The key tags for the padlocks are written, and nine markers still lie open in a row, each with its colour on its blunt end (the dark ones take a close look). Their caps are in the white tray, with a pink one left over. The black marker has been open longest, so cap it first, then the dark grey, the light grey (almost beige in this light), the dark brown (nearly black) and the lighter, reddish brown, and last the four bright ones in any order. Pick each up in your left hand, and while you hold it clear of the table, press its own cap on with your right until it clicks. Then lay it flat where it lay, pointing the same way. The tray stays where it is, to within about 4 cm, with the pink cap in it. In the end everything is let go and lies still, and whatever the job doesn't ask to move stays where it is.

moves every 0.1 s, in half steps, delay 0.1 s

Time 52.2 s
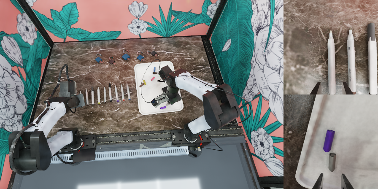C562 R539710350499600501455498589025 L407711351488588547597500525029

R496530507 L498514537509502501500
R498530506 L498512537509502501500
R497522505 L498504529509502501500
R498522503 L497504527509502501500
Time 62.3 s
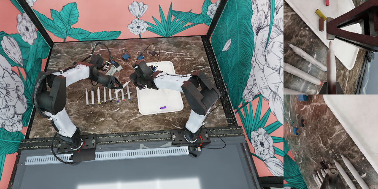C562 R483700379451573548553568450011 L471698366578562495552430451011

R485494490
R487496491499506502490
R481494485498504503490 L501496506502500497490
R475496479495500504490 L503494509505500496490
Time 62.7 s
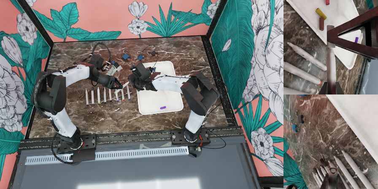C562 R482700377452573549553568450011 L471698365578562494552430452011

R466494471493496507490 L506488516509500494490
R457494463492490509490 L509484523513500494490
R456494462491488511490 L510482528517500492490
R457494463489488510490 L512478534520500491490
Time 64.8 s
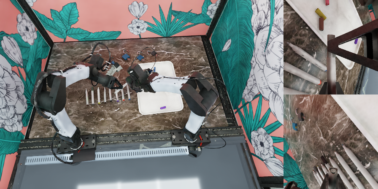C562 R480699375453573549552568448011 L471698366578562494552430452011

R500500504
R498500503
R498502503
hold
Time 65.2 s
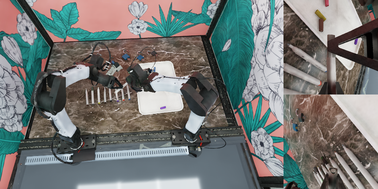C562 R480699375453573549551568448011 L471698366579562495552430451011

hold
hold
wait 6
R500502500500500500516
R500502500500500500516
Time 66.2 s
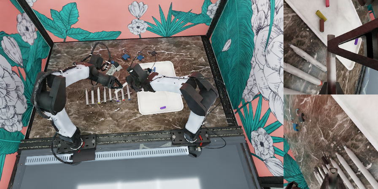C562 R479699376452573549551568448012 L471698366579562495552430451011

R500500500500500500513
R506502502
R509504501
R509504501
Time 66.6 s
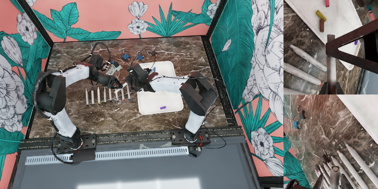C562 R478699375450572548551569449025 L471698366579562495552430451011

R511500498
R513496494
R530480491 L492502490
R546466484 L486502484
R549464491504492486495 L466502478499490513490
R545476496509480475495 L449498476503478525490
R543498507510468463500 L428494482506468535490
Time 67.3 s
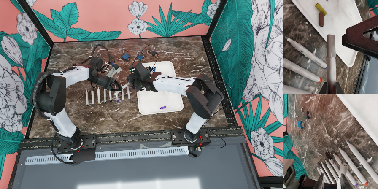C562 R482694375451572549554569451021 L469699362577564495554430454011

R538500508510462459500 L413500491508462543490
R534500510510458459500 L398512499506458547490
R533508507508454458500 L390524498503456547490
R530518498503464466500 L412522500501466539490
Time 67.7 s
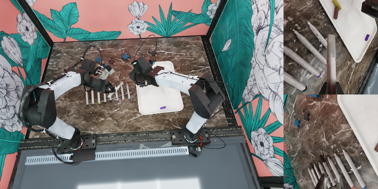C562 R486691379456577547571562466021 L457698359565575510572442461011

R533520497500464467500 L412520500502466537490
R532516499500462467500 L406520501504466538490
R525510502501468472500 L413518498504468534490
R528512504501466472500 L405516500506466535490
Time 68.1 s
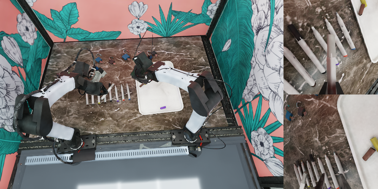C562 R490692381460581542583552479021 L446700358552583519584453472011

R532516502501464469500 L400516500508466536490
R528514501500466474500 L409516501507468533490
R533514505501464472500 L405516500509466534490
R534514506500462471500 L399516501509464534490
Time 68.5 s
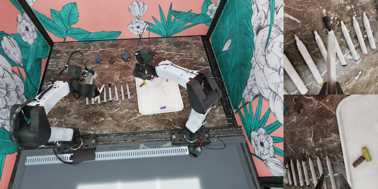C562 R494692383464584539590542493021 L435702357539588528592464482011

R528514504499466476500 L410514503508468532490
R533516505499464473500 L405514507513466535490
R536518504498458470500 L401516510517462537490
R529516500496466476500 L417512511515468531490
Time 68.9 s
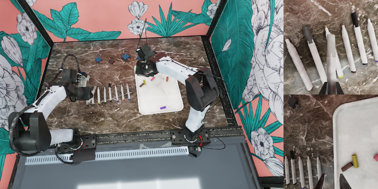C562 R498693387468588536595531509021 L424705355524591534597476495011

R532516502497462475500 L411510516517464533490
R538520501496458473500 L408512521522460536490
R541520507495452471500 L405522517524454540490
R544522509495448468500 L411526519528452542490
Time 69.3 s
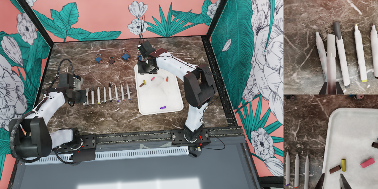C562 R502694391472590532595520525021 L414710353508591540599488509011

R543526507492446468500 L426522526527456536490
R541528503492444468500 L436516532524462530490
R543528499491444470500 L450506537522472521490
R544528498491442470500 L461506534518478516490
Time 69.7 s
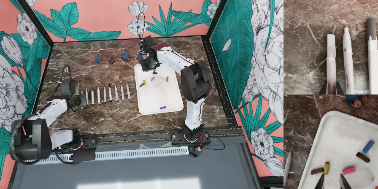C562 R507696397478594527588507547021 L408716353492589545597497522011

R543528499488442471500 L468502527515484514490
R542530498487442472500 L471504519511486512490
R541532496487442472500 L474502511507488512490
R543534492484444473500 L476500508505490510490
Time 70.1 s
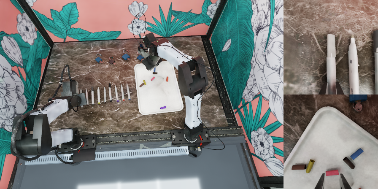C562 R512699401483596521573498568021 L407717356490586549597497525011

R541532491484444473500 L476500504502490511514
R541532491484444473500 L477500502502490511514
R541532488481442474500 L477496502502490511511
R540532486481442474500 L476492504502490511500
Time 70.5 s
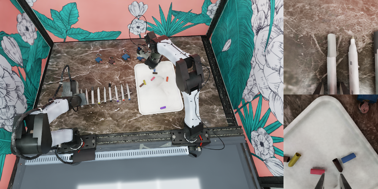C562 R515702405488598516553493585021 L406717356489586549597498525023

R539532485479442474500 L479476503503490509500
R540534478477444476500 L481462504503492509500
R539532477475444476500 L482446505505492508500
R538532475475444476500 L482434510505492508500
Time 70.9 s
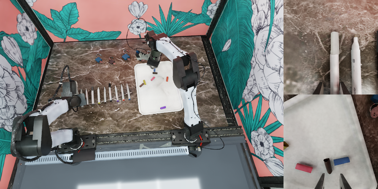C562 R518706408494599510528492596021 L406715355488586549597499526023

R533522471477458480500 L512442510503496507506
R527516465481474485500 L542454506500500507506
R525510461480486490500 L541472503498500506500
R522508466484492492500 L541476503500496507500
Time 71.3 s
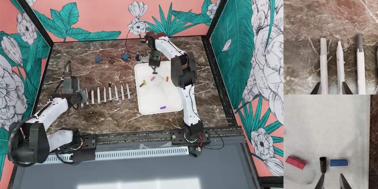C562 R519708410497600507512493599021 L412709356491586550598498521029

R521508468484496492500 L545478508503492507500
R521508468484498492500 L562476511503494507500
R518506471485498493500 L565480514503492507500
R514506478489500495500 L558482516506490506500
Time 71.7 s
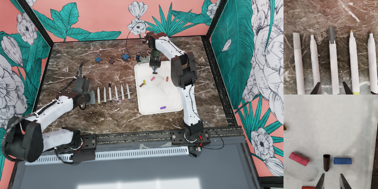C562 R520708407499600503510497599021 L426708355494588548599498515029

R507506485492500497500 L548486517507488507500
R503506492 L534486517507486507500
R500504496 L526486519508488505500
L519484519508488505500
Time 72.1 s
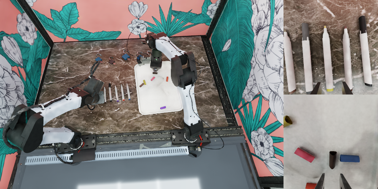C562 R521709405501600500510500600021 L436710355495588546599499514029

L514486519510490507500
L511486519510492507500
L509486520510492507500
L506482523511494505500
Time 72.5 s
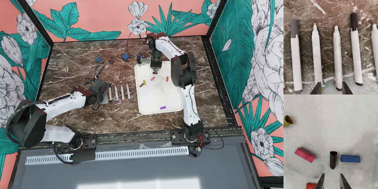C562 R521709405501600500510500600021 L440711355494589545599499514029

L510482525511494505500
L510482525511494505500
L510482525511494505500
L504480524512494503500
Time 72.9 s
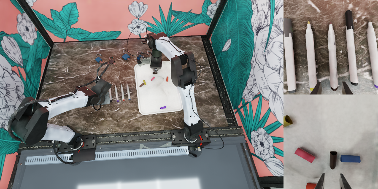C562 R521709405501600500510500600021 L443711355494589545599500513029

L498478525512494503500
L495478526514494504500
L495478526514494504500
L495478526512494503500
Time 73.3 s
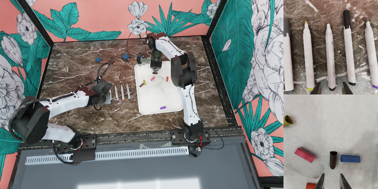C562 R521709405501600500510500600021 L443711355495589545599499513029

L495480523511494505500
L496482521511494505500
L496488514508494503500
L496494507
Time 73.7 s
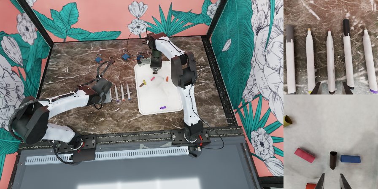C562 R521709405501600500510500600021 L442709358492587549599500516029

hold
hold
hold
hold
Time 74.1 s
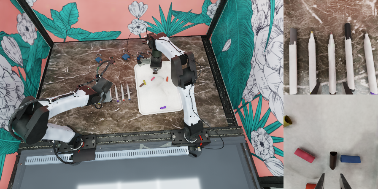C562 R521709405501600500510500600021 L442708358491586550599500517029

hold
R501508503502500501505 L501510510
R503518502503500502505 L500518522501500498500
R505524503 L498526529
R506518506 L497524531
R500502512508498503500 L500518522
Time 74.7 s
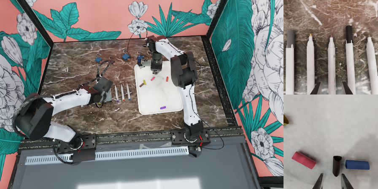C562 R523714404501600498510502599025 L441712361490586550598501519029

R500500512506498502500 L504518517
R499500509506498502500 L504518512
R501500506 L501520510
R503504502 L500522504
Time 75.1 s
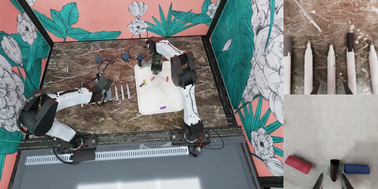C562 R523716405501600499510501599025 L441713364490585551598500519029

R501504506 L501524498
R502500508 L502524494497504498500
R501498506 L498526489493504500500
R502502504502498501500 L495530485492504502500
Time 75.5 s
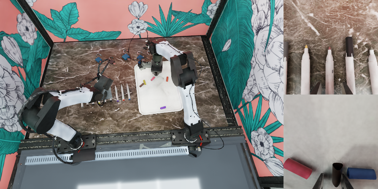C562 R523717404501600499510501599025 L442714366491585552598500518029

R502502504 L494526484493504500500
R501502506 L495522485493504500500
R501502506 L495518485493504500500
R501502506 L495516485494504498500
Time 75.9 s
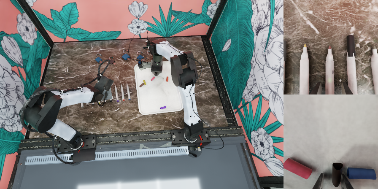C562 R523717404501600499510501600025 L442715365490585552598500518029

R501502506 L495518485493504500500
R501502506 L495518485493504500500
R501502506 L496514488496504500500
R501502506 L497510491
R501502506 L499506494
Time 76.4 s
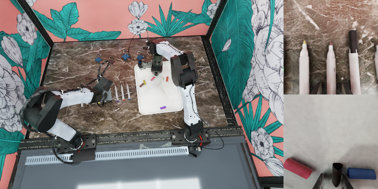C562 R523717404500600499510501600025 L441717364491586550599500517029

R501502506 L499502497
R501502506 L499502497
R501502506 L498502496
R494500506 L498502496497500501471
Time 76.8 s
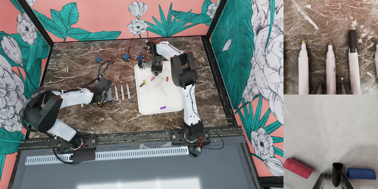C562 R523717404500600499509501600025 L441717364491586550599500516029

R487498506 L498500496497500501471
R487498506503500499475 L500500496497500501489
R491500503501500498475 L500500496497500501489
R494500501501502498490 L500484496497500501490
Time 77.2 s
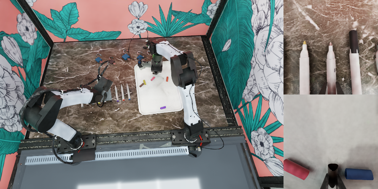C562 R523717405500600500509500600010 L441717364491586550599500517011

R496500500499502497490 L500468496
R496484500499502497490 L500450496
R496468500 L502434504
R498452496 L510432511499510490490
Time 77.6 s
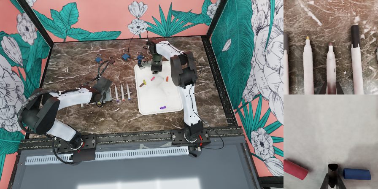C562 R522716406499600501509499600010 L441714362491588548599501516011

R501444491 L512442510493520481490
R495444485504490505490 L520452506487530475490
R491446480511478509490 L534456503487536472490
R477446473518468516490 L553454503489542469490
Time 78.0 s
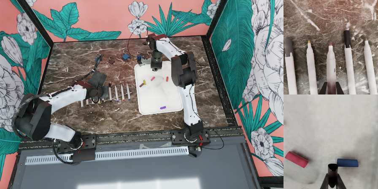C562 R522712406499600501507499600010 L442708363504591542599492507011

R459434478526462522490 L559454505490544467490
R441434481533460526490 L565454506492544464490
R429442480536458526490 L567456507492544464490
R424450477537458524490 L569464507491544463490
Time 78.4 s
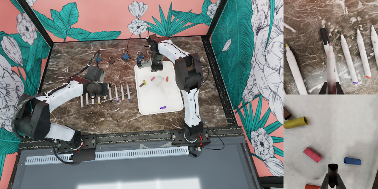C562 R518706401490599510490489599010 L449704363526591533596476490011

R421454478539460525490 L571468505491544463490
R420454479541462524490 L569468507493544462490
R419454481541462524490 L571466508496542459490
R418454483544462524490 L571466512498542458490
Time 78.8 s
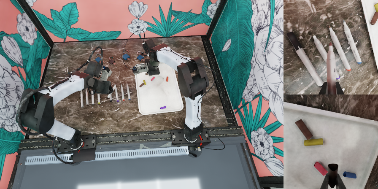C562 R508703394479596521472474592010 L457703363546587519588459474011

R418456483545464522490 L570466514499540457490
R419458481548464522490 L566466516501540455490
R426456485546468520490 L558466516501538455490
R443456499540476519490 L545466515504530464490
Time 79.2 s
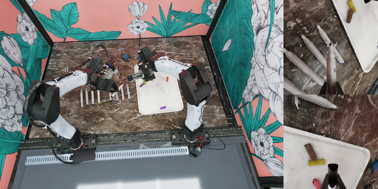C562 R498703388468590530458458580010 L465702364563577506573443463011

R451456506539480518490 L539468513505528467490
R458458506538484515490 L535468513505526467490
R460460500536484514490 L531472515503524469490
R464458500532486513490 L526474512503520473490
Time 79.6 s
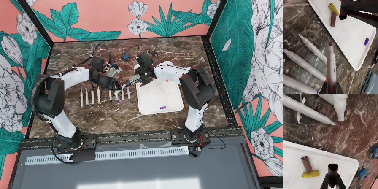C562 R492703386461584537452447570010 L469701366573568498561434456011

R468458505532488513490 L522474507503514481490
R470458506532490513490 L517474506503510485490
R470460502532488513490 L513476506503506488490
R470460502532488513490 L512480508504504491490
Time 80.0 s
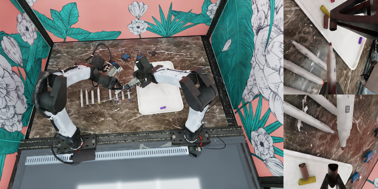C562 R490703384457580541449441562010 L471700366576565495555431453011

R472458503532490513490 L509482508503504492490
R476456508526494512490 L509482508503504492490
R479454510521496511490 L507484507503502492490
R484454514518498512490 L505490503
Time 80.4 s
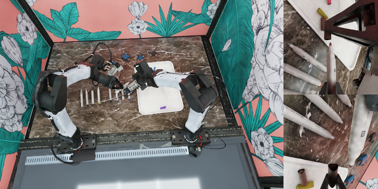C562 R488703383454577544447436556010 L472698366578563494553430452011

R487456513517500511490 L502496501
R489458510515500510490
R490460508513500509490
R490466505511500509490
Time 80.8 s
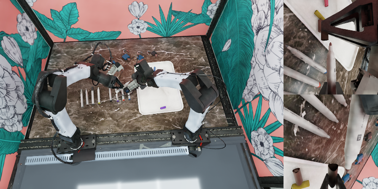C562 R487701384453575546448434553010 L472698366579561494552429452011

R491480503506500506490
R496494502
hold
hold
